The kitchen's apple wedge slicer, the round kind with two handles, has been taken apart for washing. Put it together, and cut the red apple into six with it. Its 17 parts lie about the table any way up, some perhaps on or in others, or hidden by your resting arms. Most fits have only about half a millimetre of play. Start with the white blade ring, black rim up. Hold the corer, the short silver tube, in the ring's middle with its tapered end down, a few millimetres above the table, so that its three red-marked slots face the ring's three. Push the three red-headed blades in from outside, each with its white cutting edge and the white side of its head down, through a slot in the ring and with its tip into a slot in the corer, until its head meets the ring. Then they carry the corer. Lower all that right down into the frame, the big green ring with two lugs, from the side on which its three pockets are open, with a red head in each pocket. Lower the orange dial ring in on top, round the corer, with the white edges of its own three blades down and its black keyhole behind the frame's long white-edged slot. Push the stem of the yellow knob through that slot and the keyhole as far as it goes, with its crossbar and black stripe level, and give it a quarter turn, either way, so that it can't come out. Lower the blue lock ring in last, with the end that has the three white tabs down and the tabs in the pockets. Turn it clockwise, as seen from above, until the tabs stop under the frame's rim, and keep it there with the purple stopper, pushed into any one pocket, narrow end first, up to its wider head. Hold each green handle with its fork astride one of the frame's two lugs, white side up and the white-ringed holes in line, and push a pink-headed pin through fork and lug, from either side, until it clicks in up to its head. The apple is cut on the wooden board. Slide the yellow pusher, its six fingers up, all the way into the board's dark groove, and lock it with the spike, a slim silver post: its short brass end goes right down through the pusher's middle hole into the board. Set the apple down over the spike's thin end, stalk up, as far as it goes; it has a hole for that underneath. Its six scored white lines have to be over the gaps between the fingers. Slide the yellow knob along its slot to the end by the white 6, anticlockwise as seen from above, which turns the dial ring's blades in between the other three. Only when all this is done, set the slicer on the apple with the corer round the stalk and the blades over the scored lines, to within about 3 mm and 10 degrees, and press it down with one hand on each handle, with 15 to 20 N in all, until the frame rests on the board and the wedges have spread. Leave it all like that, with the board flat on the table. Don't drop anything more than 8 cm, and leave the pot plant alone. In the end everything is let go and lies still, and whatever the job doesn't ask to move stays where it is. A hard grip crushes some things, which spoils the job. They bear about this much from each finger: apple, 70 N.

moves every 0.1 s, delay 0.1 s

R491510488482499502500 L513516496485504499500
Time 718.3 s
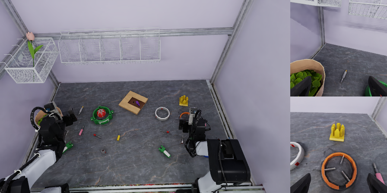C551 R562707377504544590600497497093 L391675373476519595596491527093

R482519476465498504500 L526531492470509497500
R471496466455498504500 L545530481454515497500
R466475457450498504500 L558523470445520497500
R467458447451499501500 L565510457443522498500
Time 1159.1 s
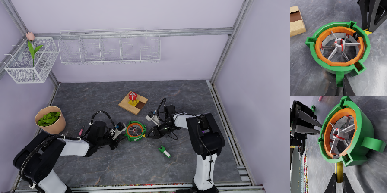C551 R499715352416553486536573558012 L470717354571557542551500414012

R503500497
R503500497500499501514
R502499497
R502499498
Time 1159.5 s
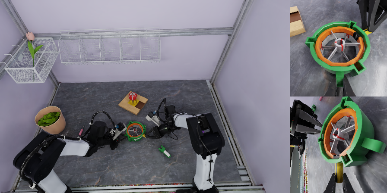C551 R499715351416552486535573559018 L471717353572557540549500413012

R501497499501500501490 L495500506499497501490
R501497499501500501489 L494500507499496501490
R502498500501500501493 L494500507499496501490
R503500500 L495500507500496501490
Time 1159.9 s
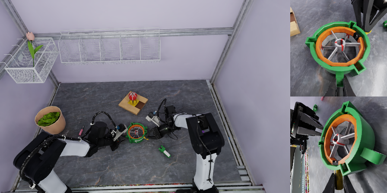C551 R499714351415551485534574558015 L472717352573557539547500412012

R503500501 L495500506500497501490
R503501500 L496500505500497501490
R502500500501501499514 L496500505500497501514
R502500501501501499514 L496500505
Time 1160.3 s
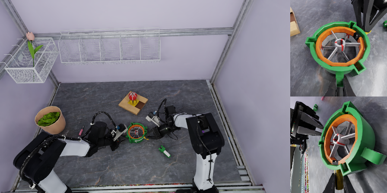C551 R499715351415551485534574559017 L472717352573557538547500412012

R501499500500500500508 L496500505
R498496499 L499498506501498500491
R497496499 L500497506502498499490
R497496498 L500496506502498499494
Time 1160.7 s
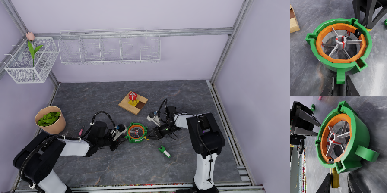C551 R500716351416552487535572559028 L471718352572558538548498412018

R498496499 L500497505
R498496499 L500497505
R498496499 L500497505
R497496500 L500497504502499500514
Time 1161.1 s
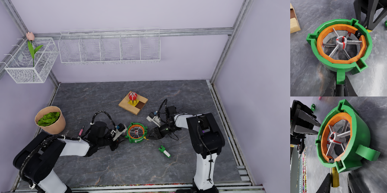C551 R500716351416552486535573559028 L471718352572558538549498413015

R497496501 L500498503502500500514
R498496501 L500499502501500500508
R498496501
R499497500
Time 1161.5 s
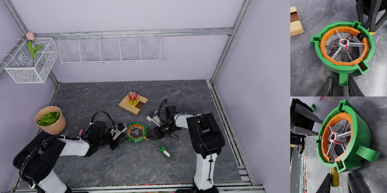C551 R500715351416552486535573559028 L471717353571557541550500413029

R499497500 L500501498
R499498500 L501501498
R499498500 L500501498
L500502498
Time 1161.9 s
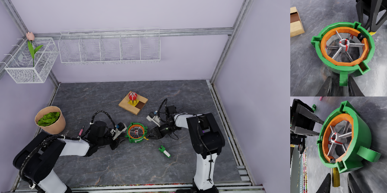C551 R500715351416552486535573559028 L471717353571557541550500413029

L500502498
L500501498
L500501498
L500501498
L500501498
L500501499
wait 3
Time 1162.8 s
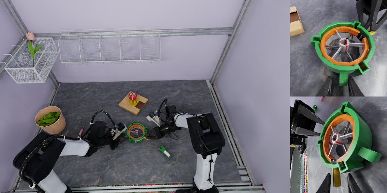C551 R500715351415551486534573559028 L470717353571557540550499413029

hold
hold
R509494496499499499500 L494494495
R518488493497498498500 L487487490500501499500
R526483494496500497500 L486478489493498491500
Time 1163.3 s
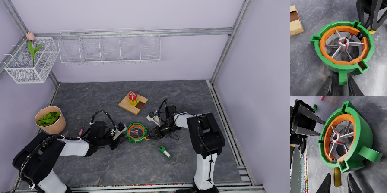C551 R500714351415551485534573559028 L470716353571557541550500413029

R531481497494503496500 L487476488485495483500
R548496493491511482500 L499469496472491466500
R565511490488517468500 L509460504461488452500
R580518484486524458500 L513455508454491447500
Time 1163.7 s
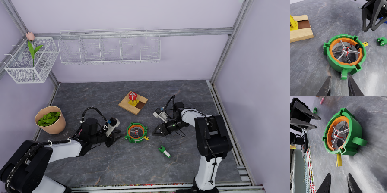C551 R511707353418556490542572556028 L466705354578547541555481418029

R588523478482529454500 L513454509451495447500
R591523471480532454500 L509454508448501451500
R592520469479533456500 L507451507447506453500
R591517465480534458500 L503455506448511461500
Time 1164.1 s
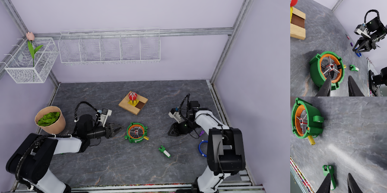C551 R531707351440580503575555537028 L469696357590525535542430443029

R589513463481534459500 L500462505449515467500
R582510461483533462500 L498474505461513477500
R577506462484531465500 L497485506473510486500
R559506468487524473500 L498494501484507493500
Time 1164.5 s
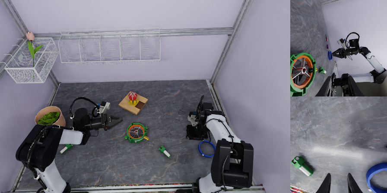C551 R559708345478597508597522499028 L469684362598502520506401484029

R544506473490518481500 L498498500491504496500
R526507479492511488500 L499502499495502498500
R516508483493507492500 L499504500496501499500
R510508487494504494500 L499505501497501499500
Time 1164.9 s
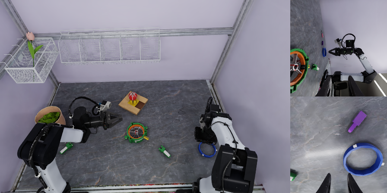C551 R570707340494600506598507482028 L469681362599500516501400493029

R508508488494503495500 L498506501
R507508488494503496500 L498505501
R507508488494503496500 L499502501
R506507490495502497500
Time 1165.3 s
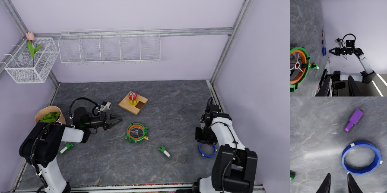C551 R571707339496600504598505481028 L468683362599500515500400496029

R504505493496502498500
R503503497
R501502499
R500502499
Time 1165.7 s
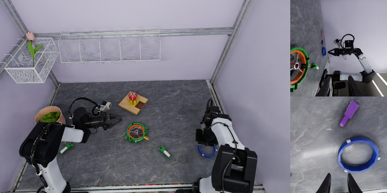C551 R572708337499600501598502479028 L468682362599499515500400495029

hold
hold
hold
hold
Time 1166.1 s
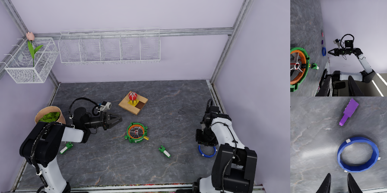C551 R572709337499600500598501479028 L468683362599499515500400495029

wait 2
R500511507503500499500
R501522513505500498500
R501528511504500498500
R501526511504499499500
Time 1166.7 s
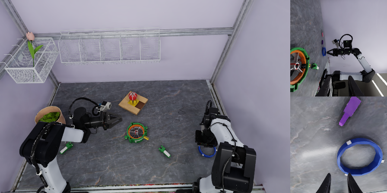C551 R572711337499600500598501478028 L468683362599499515500400495029

R500520509503499499500
R500516506
R499510505
R500505506
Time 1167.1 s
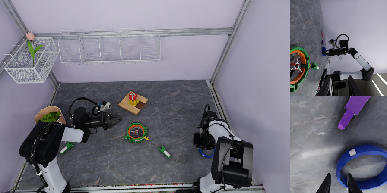C551 R572720336498600498597501478028 L468683362599499515500400495029

R500501508503499499500
R500501507
R500500506
R500500506
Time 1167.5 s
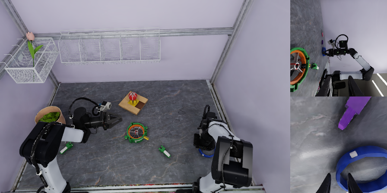C551 R572721336499600499598501478028 L468683362599499515500400495029

R499500506
R499500504
R499500503
hold
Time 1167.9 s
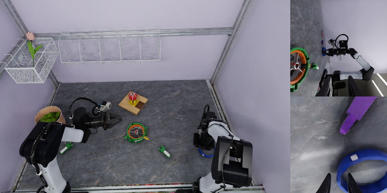C551 R572721338499600501598501478028 L468683362599499515500400495029

hold
hold
R500499500500500500472
R500499500500500500472
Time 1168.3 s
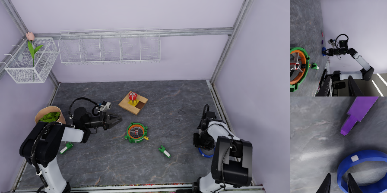C551 R572721338499600501598501479019 L468683362599499515500400495029

R500499500500500500489
R500499500500500500495
R500499500500500500495
R500499500500500500495
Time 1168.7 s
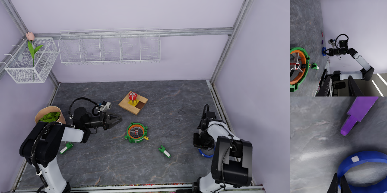C551 R572721338499600501598501479006 L468683362599499515500400495029

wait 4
R498486501501500501495
R497472502
R474465528518499509495
R452463551534497516495
R433464557541493523495
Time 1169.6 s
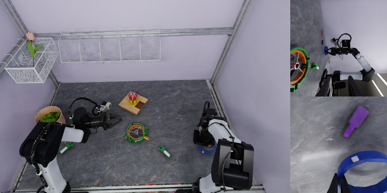C551 R569714342497600508598504480006 L468683362599499515500400495029

R426465557542490526495
R424462550540487528495
R423455547540485529495
R422447540539482530495
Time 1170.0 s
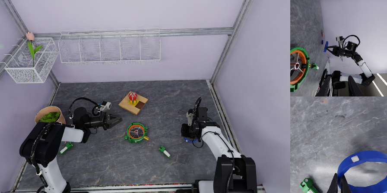C551 R547706355473588540595530497006 L468683362599499515500400495029

R421441535539479530495
R420436525538476530495
R420433517538473531495
R422430507537470531495
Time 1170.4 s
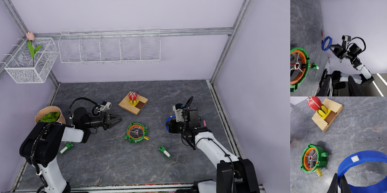C551 R524695362443562555582551527006 L468683362599499515500400495029

R423430499536468530495
R426433488533465528495
R428435478532462527495
R437441473530463525495
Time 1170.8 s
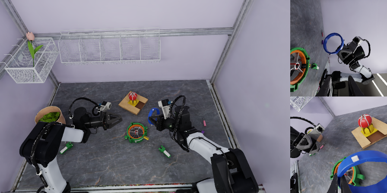C551 R503683363419533548557558558006 L468683362599499515500400495029

R443445471528464522495
R457453478524472517495
R468461484519479513495
R484472490514488509495
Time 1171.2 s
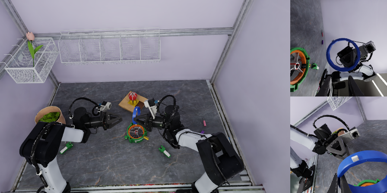C551 R483673356402507519520553582006 L468683362599499515500400495029

R493480493510493506495
R498485495508496505495
R499487497508497504495
R499488497507497504495
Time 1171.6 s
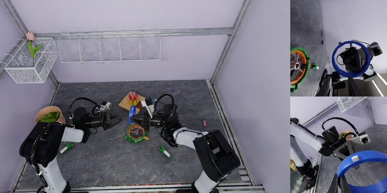C551 R480670355401503513512550586006 L468683362599499515500400495029

R499489498507498503495
R499491498506498502495
R500492499505499502495
R500495500503499501495
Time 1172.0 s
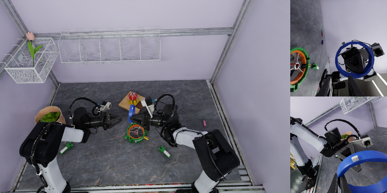C551 R480668354401500511510547588006 L468683362599499515500400495029

R500498500
hold
hold
hold
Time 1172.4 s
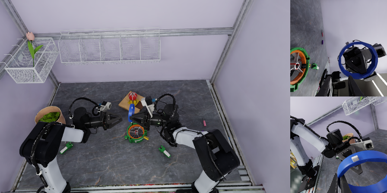C551 R480666354401499510508545589006 L468683362599499515500400495029

hold
R500502501
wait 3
L507500501499499501500
L514501503498499501500
L518499503
L520498503
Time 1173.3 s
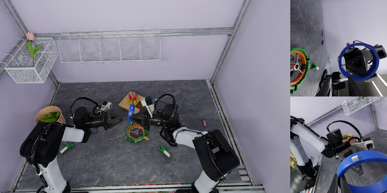C551 R480667354401499510509545589006 L470683363599500515500400496029

L517500503
L515502503
L514502503
L514501503
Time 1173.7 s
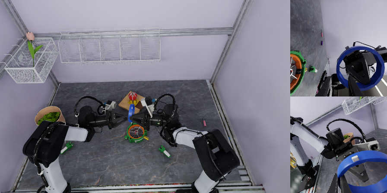C551 R480667354401499510509545589006 L475682363599500515501400496029

L514500502499500500500
L514500501499501500500
L510500500
L506501500
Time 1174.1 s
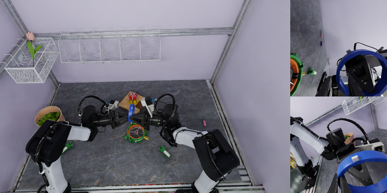C551 R480667354401499510509545589006 L479682364599500514501400496029

L503501499
L502501499
L502500499
L502500499
L502500499
L502500499
hold
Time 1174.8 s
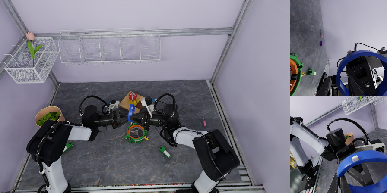C551 R480667354401499510509545589006 L480682364599500514501400496029

hold
hold
hold
L500500500500500500471
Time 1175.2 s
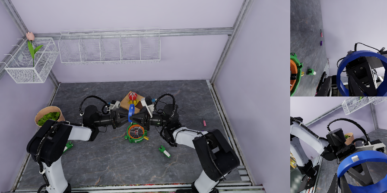C551 R480667354401499510509545589006 L480682364599500514501400497029

L500500500500500500471
L500500500500500500490
hold
hold
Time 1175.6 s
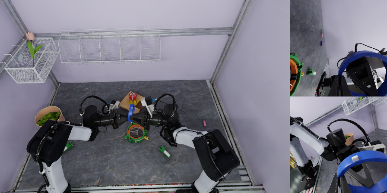C551 R480667354401499510509545589006 L480683364599501515501400498005

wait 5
R500501500500500500516
R500501500500500500516
R500500500500500500513
hold
hold
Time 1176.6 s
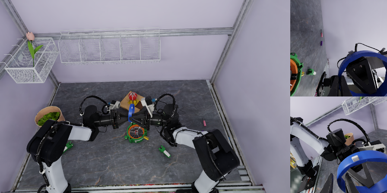C551 R480667354401499510509545589021 L480683364599501515501400498005

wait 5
R510501497
R520501494500498500500
R528501492
R533499490
R535505489499499497500 L502520511494490512496
R536515489496500494500 L504542523486479524496
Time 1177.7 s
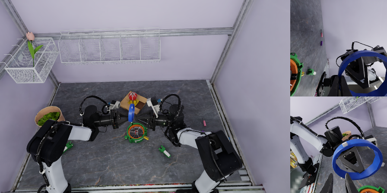C551 R487669354401500511510547588021 L481683364599501515502400498005

R542543486487502485500 L502553520484475539496
R546569482478503477500 L496554513486476549496
R545580477472501471508 L487545501490483554496
R543582471469498469507 L480541492492489557496
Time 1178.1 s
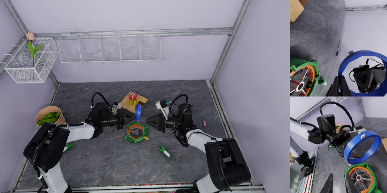C551 R501680354403516517523553582022 L485693370588533533531406513005

R536571472469494471505 L473537483493496558496
R533568472467492471500 L467532476494501558496
R523556476470492478500 L462524471495506558496
R513539481476492486500 L458520469495509558496
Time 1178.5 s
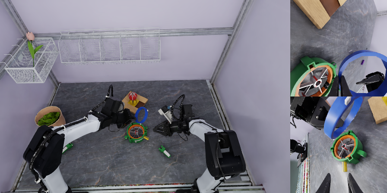C551 R510699353411545507537564567029 L484698369561571536571431517005

R507519485485494494500 L456516469494513557496
R505506489491497498500 L453516468493515558496
R504500489494499499500 L460515474495515551496
R503498491495500500500 L468510481498515545496
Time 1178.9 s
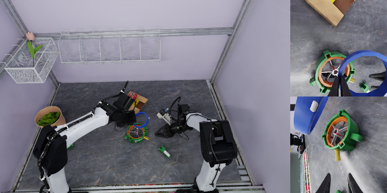C551 R512707351415553496540569561029 L481697364527591532595470506005

R502498493496500501500 L475518484497511531496
R502497494497500501500 L479527486495506519496
R501497496 L479525488494502512496
R500497497 L481520491495501510496
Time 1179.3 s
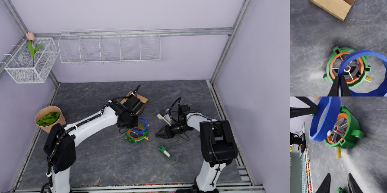C551 R513707350416553494540570559029 L479699362509595531600492496005

R499497498 L485513494496500508496
R499497500 L485511495496500507496
R499497500 L486510494496500507496
R499497500 L486510494496500507496
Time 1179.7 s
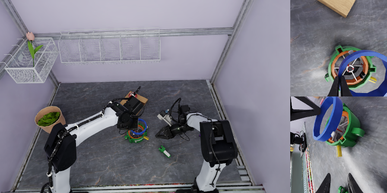C551 R513707349416553493540571558029 L478701361506595530600495496005

R499497500 L487509494497501506496
R499497500 L490507495497500505496
R499497500 L493504496498500503496
R500498500 L496501498
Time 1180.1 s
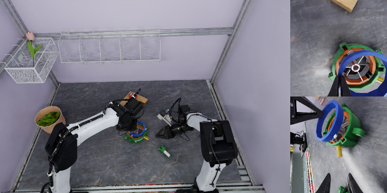C551 R513707349415553493540571558029 L476703359502596527600499495005

hold
hold
hold
hold
